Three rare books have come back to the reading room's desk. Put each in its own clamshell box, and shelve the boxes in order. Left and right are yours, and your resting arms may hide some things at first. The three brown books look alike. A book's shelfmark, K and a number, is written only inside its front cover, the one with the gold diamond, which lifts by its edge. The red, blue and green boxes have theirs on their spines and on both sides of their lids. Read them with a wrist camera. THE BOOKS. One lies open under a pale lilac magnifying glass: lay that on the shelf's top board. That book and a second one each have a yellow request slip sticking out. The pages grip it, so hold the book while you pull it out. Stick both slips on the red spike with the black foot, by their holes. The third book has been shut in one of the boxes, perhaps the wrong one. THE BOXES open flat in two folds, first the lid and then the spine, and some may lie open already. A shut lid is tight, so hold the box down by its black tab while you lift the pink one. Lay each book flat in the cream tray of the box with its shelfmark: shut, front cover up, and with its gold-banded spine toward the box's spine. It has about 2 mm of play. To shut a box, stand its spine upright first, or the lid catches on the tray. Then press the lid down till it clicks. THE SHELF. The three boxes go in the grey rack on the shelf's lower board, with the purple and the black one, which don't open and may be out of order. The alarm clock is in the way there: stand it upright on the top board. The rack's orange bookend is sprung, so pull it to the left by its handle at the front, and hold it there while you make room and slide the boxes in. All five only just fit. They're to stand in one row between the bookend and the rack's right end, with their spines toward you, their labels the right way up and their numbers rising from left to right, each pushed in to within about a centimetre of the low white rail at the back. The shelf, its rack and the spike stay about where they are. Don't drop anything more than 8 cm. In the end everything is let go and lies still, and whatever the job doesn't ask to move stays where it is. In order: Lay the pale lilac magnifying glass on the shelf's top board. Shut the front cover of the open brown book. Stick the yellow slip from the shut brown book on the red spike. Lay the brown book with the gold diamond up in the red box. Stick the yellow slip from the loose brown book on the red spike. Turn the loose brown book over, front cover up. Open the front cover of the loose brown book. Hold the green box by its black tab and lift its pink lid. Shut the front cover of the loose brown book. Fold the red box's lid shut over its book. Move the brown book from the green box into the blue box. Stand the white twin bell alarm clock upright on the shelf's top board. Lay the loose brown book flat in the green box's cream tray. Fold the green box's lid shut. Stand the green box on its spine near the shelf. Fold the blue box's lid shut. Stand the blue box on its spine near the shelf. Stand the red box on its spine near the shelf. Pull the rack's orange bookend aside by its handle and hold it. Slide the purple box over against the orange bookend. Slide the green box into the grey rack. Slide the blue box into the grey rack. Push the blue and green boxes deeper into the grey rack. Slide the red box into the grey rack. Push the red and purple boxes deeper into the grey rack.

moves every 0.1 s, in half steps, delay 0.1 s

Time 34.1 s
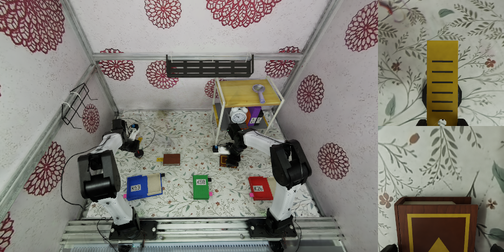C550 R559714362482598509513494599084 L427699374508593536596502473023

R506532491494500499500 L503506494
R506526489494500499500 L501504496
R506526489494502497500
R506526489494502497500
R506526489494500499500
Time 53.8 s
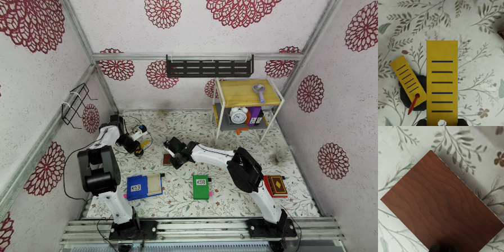C550 R485711357472589537563488577013 L430695373524594526576499435023

R469434505586432472509 L466520521510456504490
R467430505588432474506 L476534508507476505490
R463428504585432476508 L481522507507488507490
R463426502585434478505 L482508511509492510490
R464442506571446486507 L481498515509492510490
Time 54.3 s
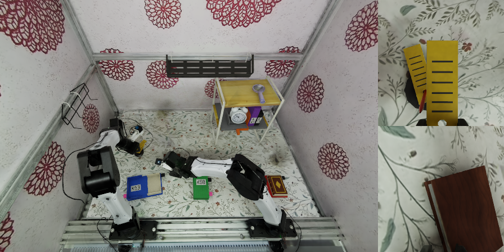C550 R482712352467575557517445582026 L428700372521593528585497447023

R468458509561456490500 L482498513509494510490
R475478516541474499500 L482500509507494507490
R484496522524488502500 L484500509507494507490
R486494520515496505500 L485498506505494507490
R491496515510500504500 L489496504505496505490
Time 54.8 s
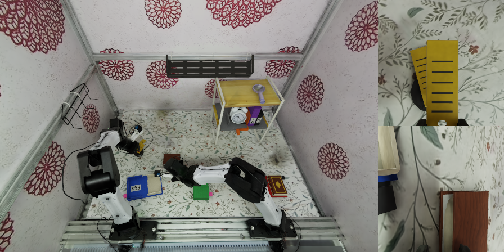C550 R480713352459565564499429571030 L427700373519593530585500448023

R496494510508502501500 L493492503
R496492510506502501500 L496492501
R498492510506502501500 L500490502
R498492510506502501500 L500492500
R499492508 L502496498
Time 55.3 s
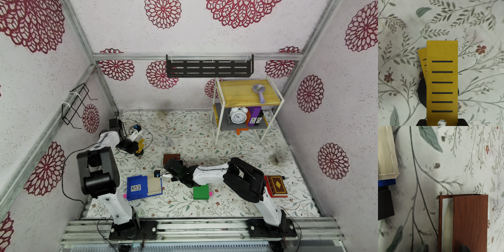C550 R479714353458564565498428570030 L426700374517593533586502449023

R499494506
R499496504
hold
hold
hold
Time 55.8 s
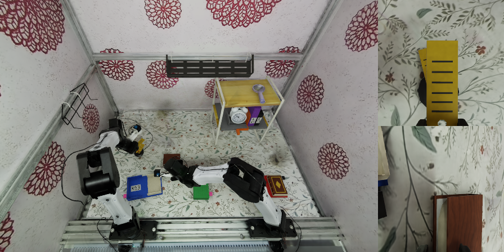C550 R479713353459562566499427568030 L426700374516593533586503449023

R499498508 L499502506
R498496514 L494504511
R497496520 L494504511
R497492528 L496504511
R497490530 L496504511
R495490528 L498504512
R491492515 L498504512
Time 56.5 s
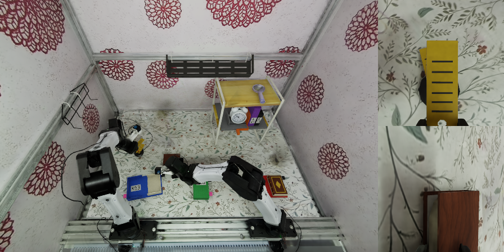C550 R480714358460562567499426568030 L426700374516593533586503450023

R489496506497494504500 L498504512
R488484502497492506500 L498506510
R487470506498488510500 L499508504
R488460512496486511500 L502506500
R489452514496484513500
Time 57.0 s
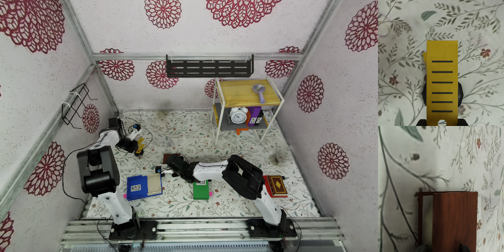C550 R480714359458563566498427568030 L425700375516593533586503450023

R491448519489484516500
R490440521485486518500
R490432523480486521500
R488428522476486520500
R488430520468486521500
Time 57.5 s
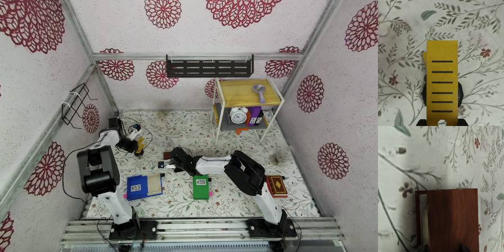C550 R481713365452567556497434575030 L425700375517593533586502450023

R487434518462486520500
R487442516458488521500
R490456510454488519500
R493480505451490514500
R498500500447488511500
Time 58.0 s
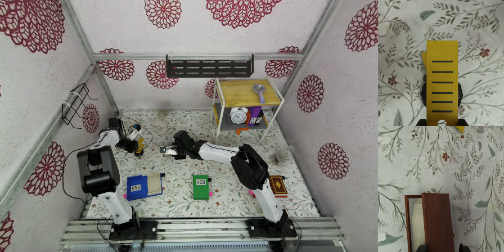C550 R480702373442569543500447585030 L425700375517593533586502450023

R500510498445490511500
R502508500445490511500
R500500512453492512500
R502500525461494512500
R503504507470496507500
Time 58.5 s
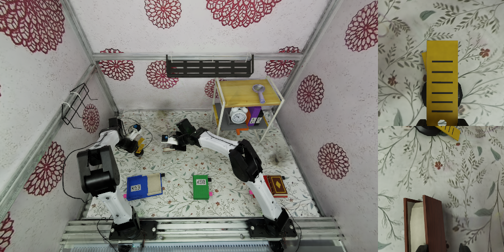C550 R479701382434571524501469595030 L425700375517593533586502450023

R506508489475496502500
R505510472480496499500
R504510476484496499500
R502508478486498500500
R501508480486498500500
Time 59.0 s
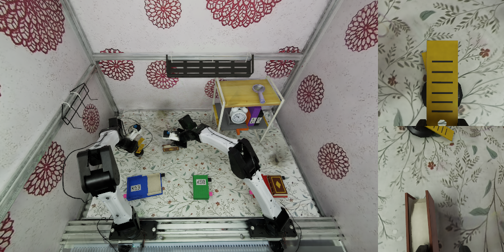C550 R479701383433571520501474597030 L425700375517593533586502450023

R501508482488498500500
R502506490492498499500
R501504496
hold
hold
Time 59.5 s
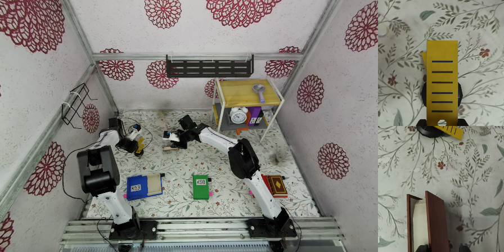C550 R480702381433572515500480598030 L425700375517593533586502450023

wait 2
R500498510504502501500 L500508498496500499490
R499494516 L501518496494500499490
R498494524506502503500 L501528494490498498490
R496492526506504503500 L501534492490498498490
R499494528506504503500 L501524494492498499490
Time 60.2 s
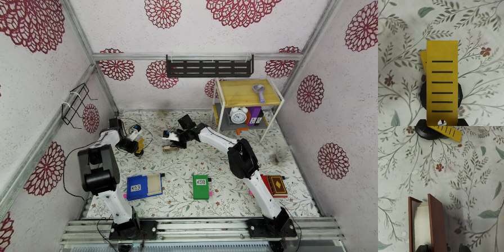C550 R478702382432572516500479598030 L425703375518594530586500449023

R501496531506504503500 L499514496
R501496533506504503500 L499506496
R501498533506504503500 L498506498
R502500523504504503500 L498506498
R504500513 L498506498
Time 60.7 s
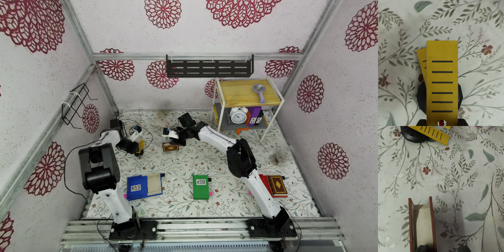C550 R478701387431570519503476597030 L426704375518594529586499449023

R505500507 L498504498
R505500507 L498504498
R503500507 L498502498
R503502507 L498502498
R503500507
R503502507
R503502505
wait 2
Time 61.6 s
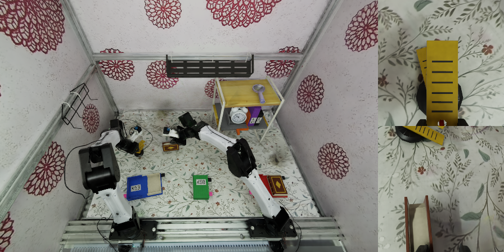C550 R478701388430569520504476597030 L426704375518594528587499450023

hold
R501502496
R501502494
R503502494
R501502494
R503502496
R503502496
R503502496
R503502496
R503502496
R504502499
R505502497
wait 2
R501488494500498500500 L499514508506502501490
R502476490 L495526517513502504490
R507472483495490503508 L495538517513502504490
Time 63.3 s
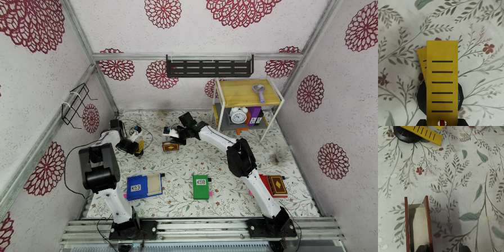C550 R478701388430569520504476597030 L425705375517594528587499450023

R510470477489484504508 L497542516513502504490
R513472472485476508516 L498526514510502502490
R516472476480474509512 L498512510508500501490
R507476493487474516515 L499502506504500501521
R496488501491476519509 L502502498502502500521
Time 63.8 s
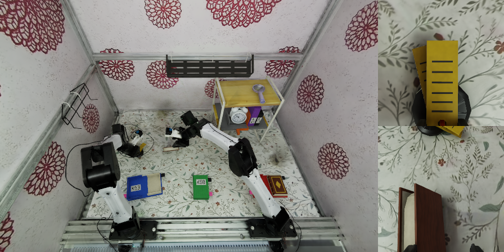C550 R483700383431572505495488599054 L425712375517594530587501450028

R485508504497482518505 L501474492498502500515
R477516506503488517500 L504446489
R475516506506492515500 L503412492
R475518506508492515500 L499380504
R474504508508492515500 L495372517512500502500
